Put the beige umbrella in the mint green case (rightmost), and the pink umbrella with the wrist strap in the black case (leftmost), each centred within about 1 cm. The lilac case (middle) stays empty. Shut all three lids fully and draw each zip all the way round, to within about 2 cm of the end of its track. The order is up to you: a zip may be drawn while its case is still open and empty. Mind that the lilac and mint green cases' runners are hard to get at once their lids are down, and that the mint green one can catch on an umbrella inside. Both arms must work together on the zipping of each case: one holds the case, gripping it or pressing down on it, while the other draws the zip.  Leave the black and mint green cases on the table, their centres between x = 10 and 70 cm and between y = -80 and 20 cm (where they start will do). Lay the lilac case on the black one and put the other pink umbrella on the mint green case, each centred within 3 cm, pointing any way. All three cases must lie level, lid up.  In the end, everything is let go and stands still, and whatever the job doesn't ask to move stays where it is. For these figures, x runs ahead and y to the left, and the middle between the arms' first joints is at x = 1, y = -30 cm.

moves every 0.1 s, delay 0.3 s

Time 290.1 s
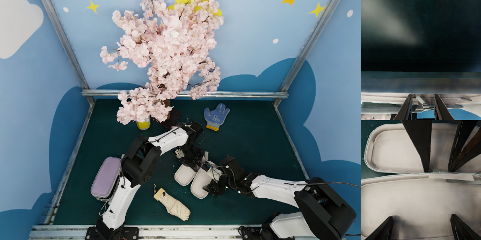C550 R545719338449580532553500585079 L534718353538588472562498578028

R542550456477505478500 L499497496
R542550456477505478500 L499497497
R542550457477505479500 L499497497
R543550457477505478500 L500497497
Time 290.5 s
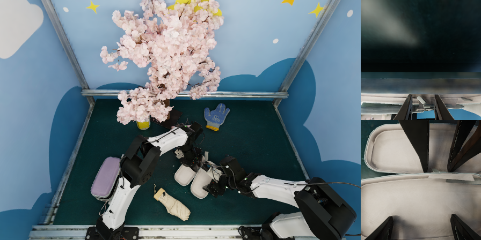C550 R545719338449580532553500585079 L534718353538588472562498579028

R542550457477505479500 L500497498
R542549456477505479500 L500497498
R542550456477505479500 L500497498
R542550456477505478500 L500498499
R542550456477505479500 L500498499
R542550456477505479500
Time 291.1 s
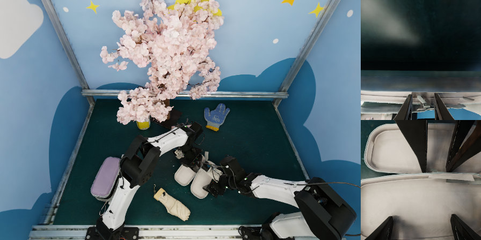C550 R545719338449580532553500585079 L533718353538588472562499579028

R542550457477505479500
R542550456477505478500
R542550456477505478500 L501499502
R542550456477505479500 L501499502
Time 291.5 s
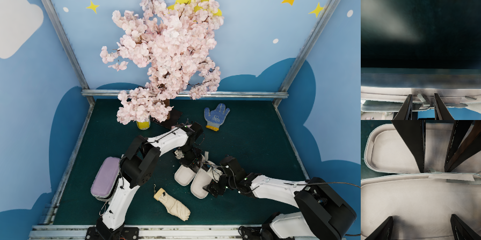C550 R545719338449580532553500585079 L533717352537588471562499578028

R543550457477505478500 L501499502
R542550457477505478500 L501499502
R542550456477505479500 L499499499500500501500
R542549457477505479500 L497499496499501502500
R542549457477505479500 L495499494498501503500
R542550456477505479500 L493499491498502504500
R542550456477505479500 L492500490497502505500
R542550456477505479500 L491500489497502506500
R542550456477505479500 L490501488497503505500
R542550456477505479500 L488501486498503505500
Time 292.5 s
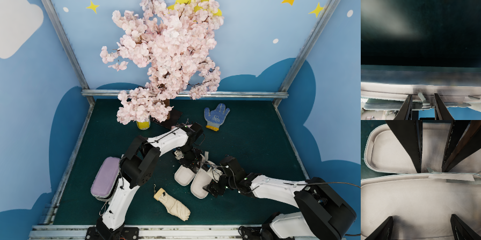C550 R545719338449580532553500585079 L533717351536588470562501578028

R542550456477505479500 L487502485498503505500
R542550456477505478500 L485503485499502504500
R542550456477505478500 L485505486499502504500
R542550456477505478500 L485508486499502504500
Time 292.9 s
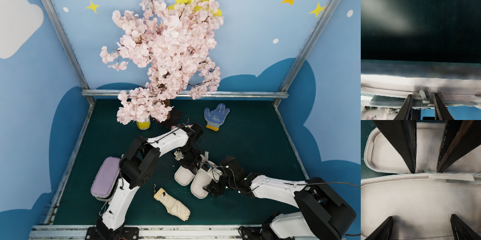C550 R545719338449580532553500585079 L532716349534588468563503577028

R543549457477505478500 L488510489499502503500
R543549457477505478500 L490509493
R543550457477505478500 L491506497505505499500
R542550457477505479500 L492505499508509497500
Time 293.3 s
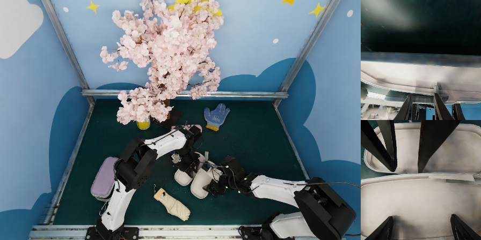C550 R545719338449580532553500585079 L528716344532588466564507576028

R542549457477505479500 L496505503508508496500
R542550456477505479500 L497506505512512497500
R542549456477504479500 L496508505515515498500
R542550456477505479500 L496508505513513499500
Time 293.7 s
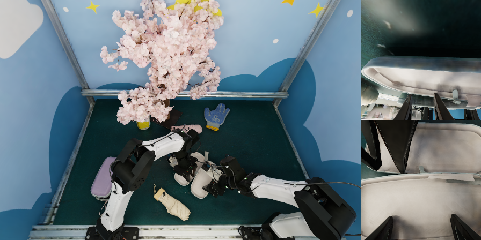C550 R545719338449580532553500585079 L525716340530588464567507574028

R542550456477505478500 L495508507515514499500
R542550456477505478500 L494508508516515499500
R542549456477505479500 L494509508514512500500
R543550457477505478500 L497508510511508500500
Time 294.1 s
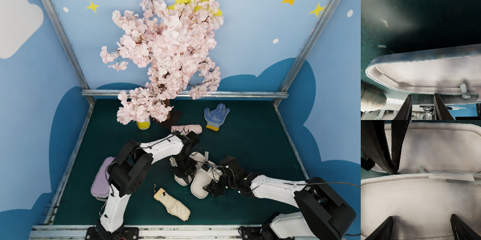C550 R545719338449580532553500585079 L524716338529590467576500565028

R542550457477505478500 L500508512508504500500
R542550456477505479500 L499508512507502501500
R542550457477505479500 L498508511506501501500
R542550457477505479500 L498508511506501501500
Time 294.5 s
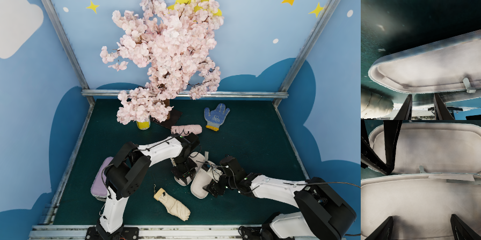C550 R545719338449580532553500585079 L523716337527592471582494557028

R542550456477505479500 L499507509504501501500
R542549456477505479500 L500505506
R542550456477505479500 L500504503
R542550456477505479500 L500504501
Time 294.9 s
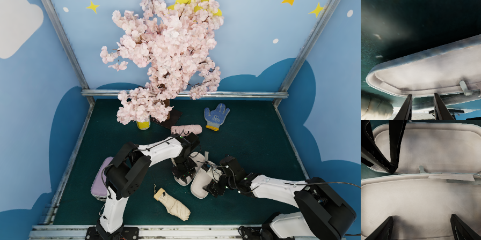C550 R545719338449580532553501585079 L523717339526593474583492555028

R542550456477504479500 L500503500
R542550456477505479500 L500503499
R542550456477505479500 L500503499
R542550456477504478500 L500503499
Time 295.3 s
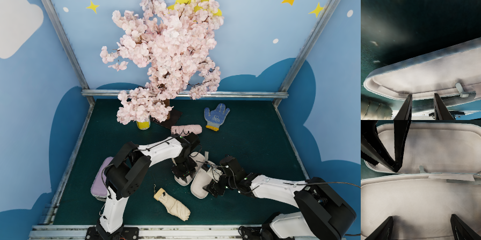C550 R545719338449580532553501585079 L523717340526593476583491555028

R542550456477505479500 L500503499
R542550456477505479500
R542550456477505479500
R542550456477505479500
R542550456477505478500 L502492503499497500500
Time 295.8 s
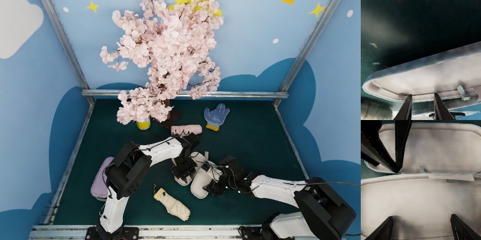C550 R545719338449580532553501585079 L523718339526593475583491555028

R542550456477505479500 L504483505497495501500
R542550456477505479500 L511482512493489501500
R542550457477505478500 L515485515489483502500
R542549456478505479500 L510494509488485503500
R542550456477505479500 L506498506486483504500
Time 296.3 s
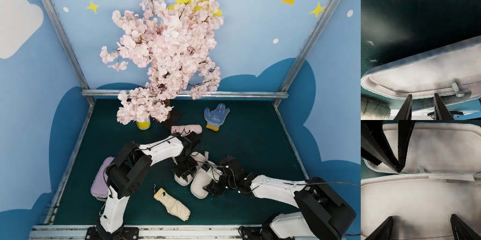C550 R545719338449580532553501585079 L524715341526593476583491556028

R542550457477505478500 L504497504485483504500
R542550457478505478500 L507494506486483502500
R542549456478505479500 L504494504489487501500
R543549457478505479500 L500499499492490501500
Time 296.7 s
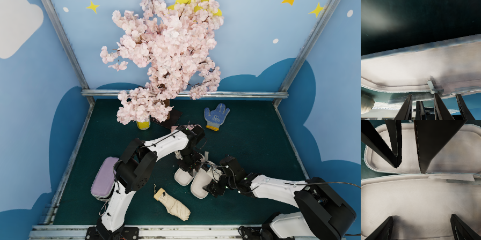C550 R545719338449580532553501585079 L530714346528592472575497566028

R543550457478505478500 L498502497494493501500
R542550457477505478500 L499505498495495501500
R542550457477505479500 L499507498495496500500
R543550457478505478500 L499508498496496500500
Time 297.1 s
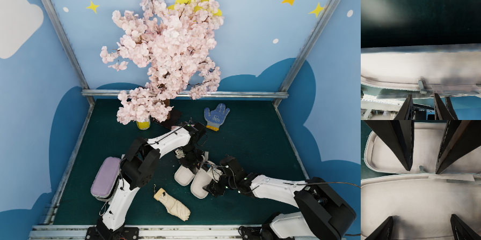C550 R545719338449580532553501585079 L532714349530590469568503573028

R543550457478505478500 L500508498496497500500
R542550456477505479500 L500508497497497500500
R543550457477505478500 L499508495497497500500
R543550457477505478500 L499508495497497500500
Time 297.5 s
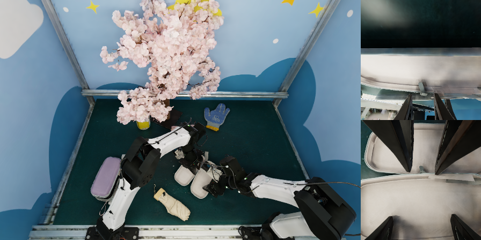C550 R545719338449580532553501585079 L532714348530590468566504575028

R542550456477505479500 L499508495497498500500
R542550456477505479500 L498507496498498501500
R542550456477505479500 L498507497
R542550456477505479500 L498507497
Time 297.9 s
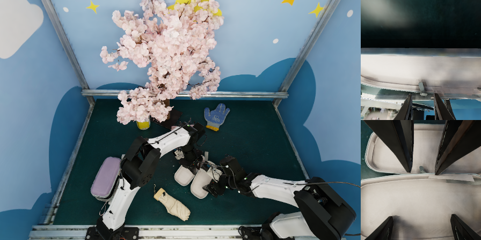C550 R545719338449580532553500585079 L532715348531590468566505575028

R542550456477505479500 L498507497
R542550456477505478500 L498507497
R542550456477505478500 L498507497
R542550456477505479500 L497503499
R543550457477505479500 L496499501
R543550457477505478500 L496502501
R542550456477505479500 L496504500
R542550456477505479500 L497506499
R542550456477505479500 L497507499
R542550456477505478500 L497507497
R542550456477505478500 L498508495
R542550456477505478500 L498508495
R543549457477505479500 L497508496
R543550457477505478500 L497507497
R543550456477505479500 L497507497
R542550456477505479500 L497507496
R542550456477505479500 L497507496
R542550456477505479500 L497507497
R542550456477505479500 L497507497
R542550456477505479500 L497501499
R542550456477505479500 L498494500
R542550456477505479500 L496494501
R542550456477505479500 L495495501
R542550456477505478500 L495501500
R542550456477505479500 L494505500
R542550456477505479500 L495507500
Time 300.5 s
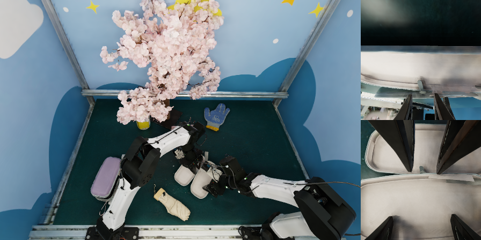C550 R545719338449580532553500585079 L532714349531589468566505575028

R543550456477505478500 L495508500
R542550456477505479500 L495509500
R542550456477505479500 L496508498
R542550456477505478500 L497507496
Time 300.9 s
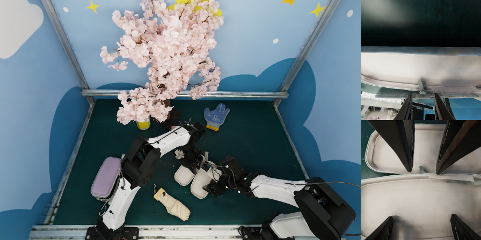C550 R545719338449580532553500585079 L532714349531589467566505575028

R542550456477505478500 L497508495
R542550456477505479500 L497508494
R543550457477505478500 L496507495
R543550457477505478500 L496507496
R542550456477505479500 L496507496
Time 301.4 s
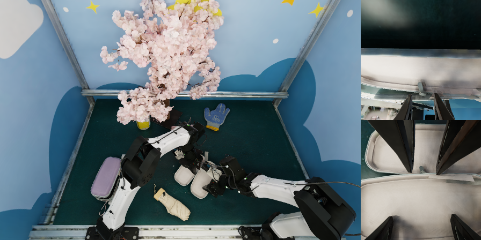C550 R545719338449580532553500585079 L532715349531589467565505575028

R542550456477505479500 L495507496
R542550456477505479500 L495507496
R542550456477505478500 L495507496
R542550456477505478500 L495507496
R542550456477505479500 L495507496
R543550457477505478500 L496507496
R543550457477505478500 L496500498
R542550456477505479500 L496493500
R542550456477505479500 L494494501
R542550456477505478500 L493496501
R542550456477505479500 L494498500
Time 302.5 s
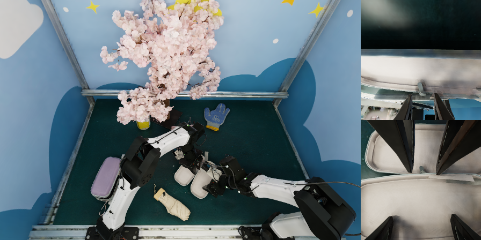C550 R545719338449580532553500585079 L532715349531589467565504576028

R542549456477505479500 L494499500
R543550456477505478500 L494499500
R542550456477505479500 L495499500
R542550456477505479500 L495499500
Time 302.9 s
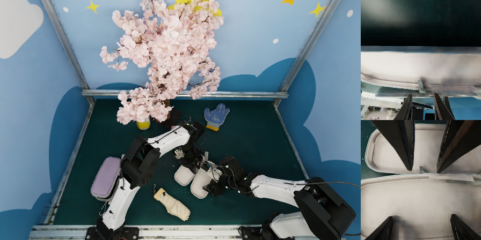C550 R545719338449580532553500585079 L532714349531589468565505576028

R542550456477505478500 L495499501
R542550456477505478500 L495499501
R542549456477505479500 L497499501
R543550457477505478500
R543550457477505478500
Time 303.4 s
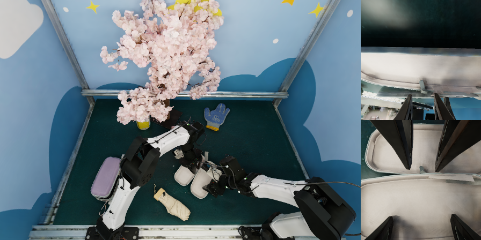C550 R545719338449580532553500585079 L531714349530589467565506576028

R542550456477505479500
R542550456477505479500
R542550456477505479500 L501503499
R542550456477505478500 L501506499
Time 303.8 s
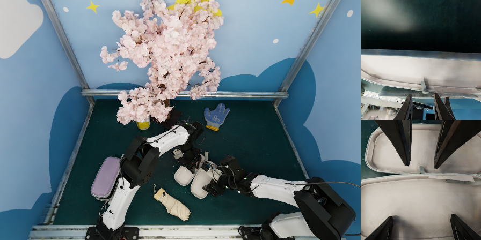C550 R545719338449580532553500585079 L530714349530589467564507576028

R542550456477505478500 L501508499
R542549456477505479500 L501510499
R543550457477505478500 L501512498
R543550457477505478500 L501511498
R542550456477505479500 L501509498
R542550456477505479500 L501507498
R542550456477505478500 L501506498
R542550456477505478500 L501506498
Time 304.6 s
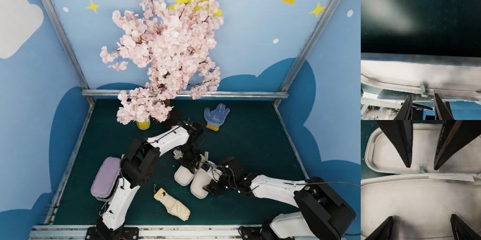C550 R545719338449580532553500585079 L530715349530589467564507576028

R542550456477505479500 L501504498
R543550457477505478500 L501503499
R543550456477505478500 L501502499
R542550456477505479500
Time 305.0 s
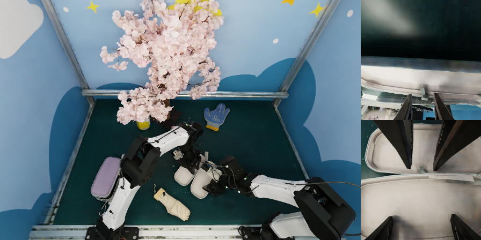C550 R545719338449580532553500585079 L530716349530589467564507576028

R542550456477505479500
R543550456477505478500
R542550456477505478500
R542550456477505479500
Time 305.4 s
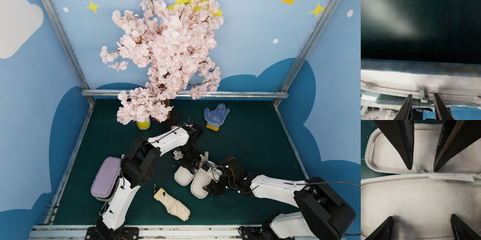C550 R545719338449580532553500585079 L530716349530589467564506576028

R543550456477505478500 L501500498
R543550456477505478500 L501500496
R542550456477505479500 L502500495
R543550456477505479500 L502499495
R542550456477505478500 L503497497
R542550456477505478500 L503496498
R542550456477505479500 L503496498
R543550457477505478500 L503496498
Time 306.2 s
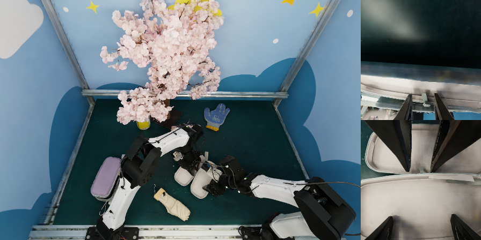C550 R545719338449580532553500585079 L530718348530589466564507576028

R543550456477505478500 L503496498
R542550456477505478500 L503496498
R543550456477505479500 L503496498
R543550457477505478500 L502496498
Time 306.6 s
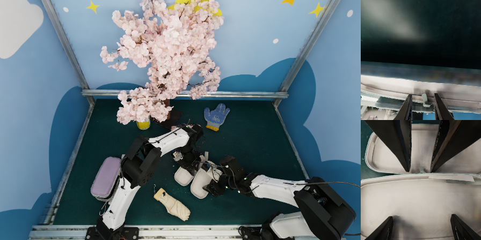C550 R545719338449580532553500585079 L530718348530589466564508577028

R543549456477505479500 L502496498
R542550456477505478500 L502496498
R542550456477505478500 L502496498
R542550456477505478500 L502496498
R543550457477505478500 L502496498
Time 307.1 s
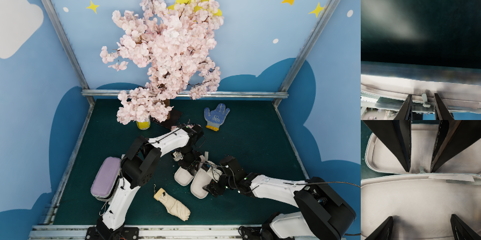C550 R545719338449580532553500585079 L530718348529590467564507577028

R543550457477505478500 L502496498
R543550457477505478500 L502496498
R543550456477505478500 L502496498
R542550456477505479500 L502497498
R542550456477505479500
R542550456477505478500
R542549456477505479500
R543550456477505478500 L497501497
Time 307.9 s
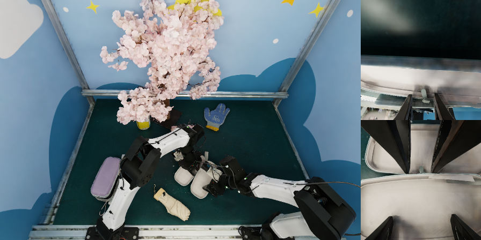C550 R544719338449580532553500585079 L531717348530590468564506576028

R543550456477505478500 L494501494
R542550456477505478500 L492501492
R543550456477505478500 L491501490498500500500
R543550456477505478500 L490501489
R543550456477505478500 L489501489497501501500
R543550456477505478500 L489501489497501502500
